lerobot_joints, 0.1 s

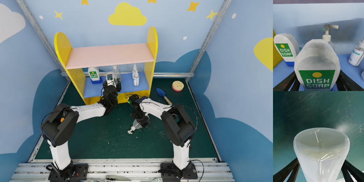R joints 37 113 77 -54 -1 81, 286 -94 34, -1 1 -100, -71 -70 0, 92. L joints -35 113 67 45 -44 -1, 507 101 233, 99 16 -2, 16 -99 0, 71. Camera -52 -56 800, 63 -2 -78, -1 -100 2
{"right_j1.pos": 37.2, "right_j2.pos": 113.0, "right_j3.pos": 76.9, "right_j4.pos": -54.0, "right_j5.pos": -1.0, "right_j6.pos": 81.4, "right_grip.pos": 99, "left_j1.pos": -34.8, "left_j2.pos": 113.3, "left_j3.pos": 67.5, "left_j4.pos": 44.6, "left_j5.pos": -43.6, "left_j6.pos": -0.8, "left_grip.pos": 77}

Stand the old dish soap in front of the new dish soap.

{"right_j1.pos": 37.2, "right_j2.pos": 112.2, "right_j3.pos": 78.1, "right_j4.pos": -55.8, "right_j5.pos": -1.0, "right_j6.pos": 81.3, "right_grip.pos": 99, "left_j1.pos": -34.7, "left_j2.pos": 108.9, "left_j3.pos": 65.7, "left_j4.pos": 42.5, "left_j5.pos": -43.5, "left_j6.pos": -0.3, "left_grip.pos": 32}
